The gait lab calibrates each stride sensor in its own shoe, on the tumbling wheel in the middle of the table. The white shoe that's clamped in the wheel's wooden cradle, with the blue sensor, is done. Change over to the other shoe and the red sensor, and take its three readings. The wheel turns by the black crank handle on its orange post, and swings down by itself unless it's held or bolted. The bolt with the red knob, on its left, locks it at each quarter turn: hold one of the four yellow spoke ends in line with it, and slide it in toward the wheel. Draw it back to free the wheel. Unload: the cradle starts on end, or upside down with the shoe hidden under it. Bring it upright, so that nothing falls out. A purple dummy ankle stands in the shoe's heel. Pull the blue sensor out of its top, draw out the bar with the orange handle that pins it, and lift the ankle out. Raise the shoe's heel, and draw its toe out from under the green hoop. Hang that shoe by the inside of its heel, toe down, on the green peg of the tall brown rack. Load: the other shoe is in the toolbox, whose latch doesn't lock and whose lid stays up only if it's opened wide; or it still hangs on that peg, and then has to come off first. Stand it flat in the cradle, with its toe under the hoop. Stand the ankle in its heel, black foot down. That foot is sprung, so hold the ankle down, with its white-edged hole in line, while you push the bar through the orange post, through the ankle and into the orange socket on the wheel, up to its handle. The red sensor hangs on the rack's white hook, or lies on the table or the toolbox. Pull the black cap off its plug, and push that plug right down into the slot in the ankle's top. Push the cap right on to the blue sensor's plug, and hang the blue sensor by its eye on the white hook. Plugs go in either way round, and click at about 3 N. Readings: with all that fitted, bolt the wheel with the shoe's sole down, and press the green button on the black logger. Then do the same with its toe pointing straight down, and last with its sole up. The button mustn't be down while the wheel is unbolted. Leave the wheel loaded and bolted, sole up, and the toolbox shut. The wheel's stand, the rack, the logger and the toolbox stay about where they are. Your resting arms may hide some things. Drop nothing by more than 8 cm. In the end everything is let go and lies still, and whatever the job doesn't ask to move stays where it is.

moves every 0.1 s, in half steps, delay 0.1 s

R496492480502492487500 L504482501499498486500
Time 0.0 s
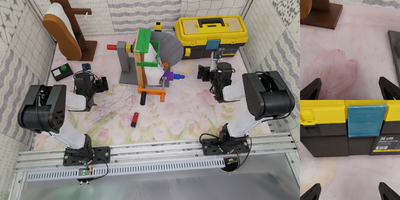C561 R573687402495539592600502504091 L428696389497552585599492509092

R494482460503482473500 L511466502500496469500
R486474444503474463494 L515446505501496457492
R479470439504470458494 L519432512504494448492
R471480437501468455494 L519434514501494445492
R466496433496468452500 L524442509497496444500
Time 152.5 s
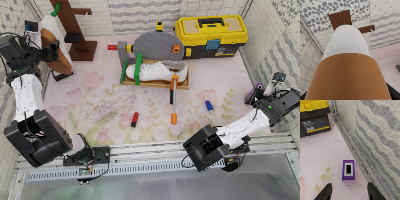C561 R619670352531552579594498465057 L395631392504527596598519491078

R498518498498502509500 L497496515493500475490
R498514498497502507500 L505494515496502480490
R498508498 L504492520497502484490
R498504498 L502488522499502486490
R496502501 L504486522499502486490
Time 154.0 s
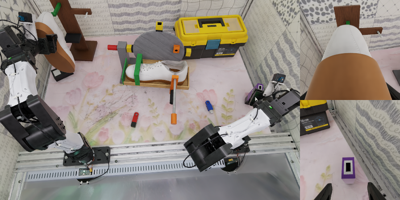C561 R619672352530555578593500464057 L392631399505532594600505492078

L504500501
L504502499
L504500499
L504498499
hold
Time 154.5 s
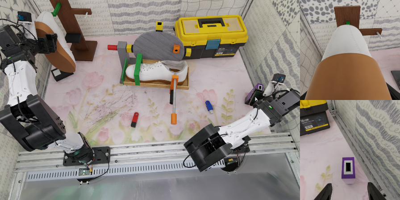C561 R619672352530555578593500464057 L392631399506533594600504492078

hold
hold
hold
hold
hold
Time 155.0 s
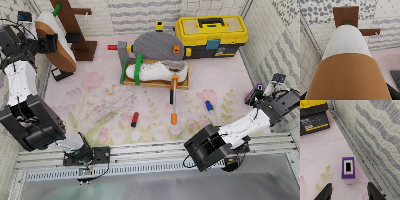C561 R619672352530555578593500464057 L393631399507533594600503491078

L501498516499498496490
L503496534501498494490
L503496546500498492490
L502498551499496494490
L496496550499494496490
L490494551502492500490
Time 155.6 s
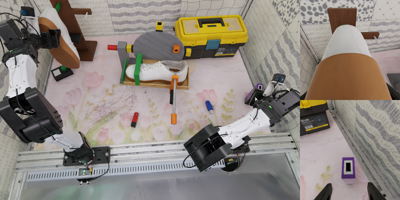C561 R619672352530555578593500464057 L395631407511533594599499488078

L490494549502492500490
L490498551502490502490
L490496553502490502490
L490492553503490504490
L487488537505492503490
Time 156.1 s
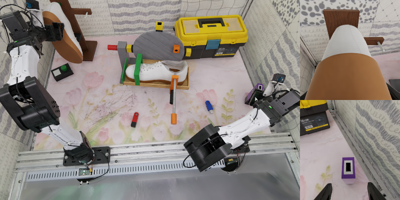C561 R619672352530555578593500464057 L396632417512534593599498488078

L486488519505492503490
L487490505505492503490
L486490503505492503490
L486500503505492503490
L488510502505492503490
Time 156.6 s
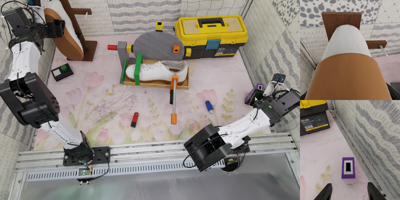C561 R619672352530555578593500464057 L396632420511534593599498489078

L492522502504494501490
L496536499
L497542496
L497536496
L498528498
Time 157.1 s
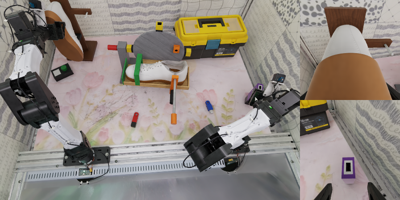C561 R619672352530555578593500464057 L395635420509533594600498491078

L498524498
L498526498
L497530496
L499528496
L499524496
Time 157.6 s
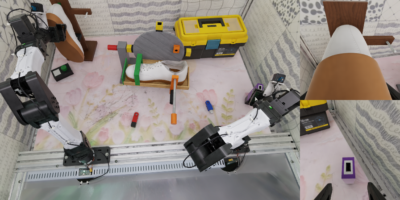C561 R619672352530555578593500464057 L394638421509532594600499491078

L499522496
L499522494
L499522494
L499522494
L501520494494498499490
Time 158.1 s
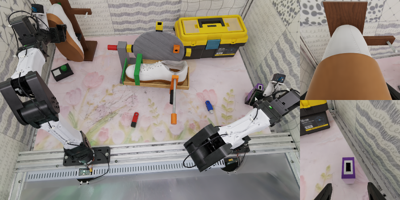C561 R619672352530555578593500464057 L394638421508530595600500491078

L501518494493498497490
L501518494491498498490
L498516492491498498490
L501516494491500498490
L501516494493500497490
L503516493493500497490
L503516493493500497490
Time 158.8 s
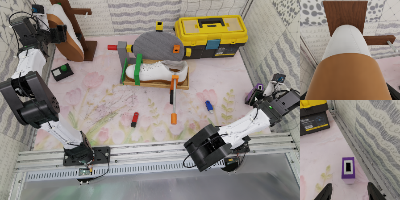C561 R619672352530555578593500464057 L394639421508530595600501492078

L503516495493500497490
L503514495493502497490
L503514495493502497490
L503514495493502497490
R503510514 L503514495493502497490
R506520527502498500500 L503514495495502497490
R510518527 L504514497
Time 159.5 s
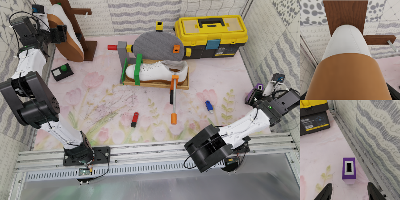C561 R618673353529555578594500465057 L394639421507530595600501492078

R519516525 L504514497
R524506526503506495500 L504514497
R522504526503504495500 L504514497
R518502519503504495500 L504514497
R519500514503506495500 L504514497
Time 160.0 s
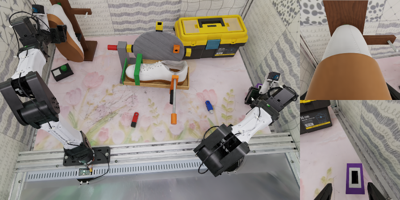C561 R619677358527556578594502466057 L394639421507530595600501492078

R517500515503504495500 L504514497
R516502517 L504512497
R516504517 L504512497
R516504517 L502514498
R515500511 L504514497
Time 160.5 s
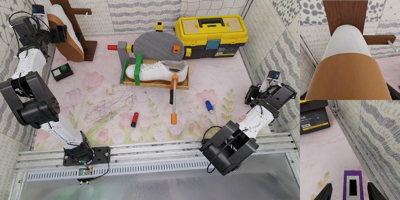C561 R620679361528556578594501466057 L394639421507530595600501492078

R512498508504504497500 L504514497
R509496504 L504514497
R507496503 L504514497
R507496503 L504514497
R507496503 L504514497
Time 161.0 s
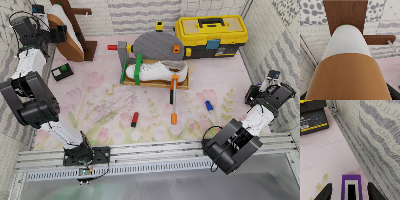C561 R621679362529555579594501465057 L394639421507530595600501492078

R504496501 L504514497
L504514497
L504514497
L504514497
R500500500500500500460 L502506500498502500490
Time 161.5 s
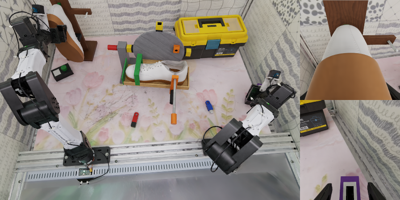C561 R622679362530554579593500464057 L394639421507530595600501492078

R500500500500500500460 L500498502500500500490
R500500500500500500463
R500500500500500500477
R498470500500498500477
R498440500500498498477
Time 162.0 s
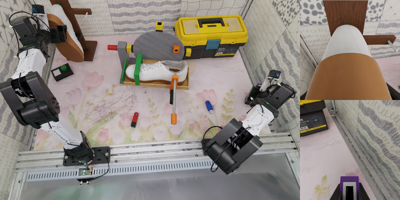C561 R622679362530554579593500464024 L394639421507530595600501492078

R496412501
R498418502
R484414501503488495490
R465422497501480496490
R450412496501472496490
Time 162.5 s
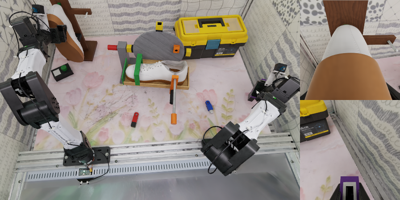C561 R621669362528556578594501465024 L394639421507530595600501492078

R459422498505476495490
R449426500505472495490
R439430500504468497490
R431416502503462495490
R442424504505468495490
